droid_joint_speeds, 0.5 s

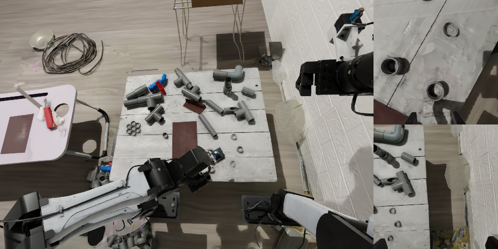R joints -12 77 97 -84 -6 -11, 273 -254 306, 45 1 -89, 0 -100 -1, 95. L joints -59 54 22 -28 0 0, 114 18 44, 25 -42 -87, -86 -51 0, 35. Camera 0 0 700, 39 12 -91, 5 -99 -11

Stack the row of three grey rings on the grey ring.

[0.00, 0.00, 0.00, 0.00, 0.00, 0.00, 0.00, -0.01, 0.23, -0.04, 0.27, 0.00, -0.01, 0.62]
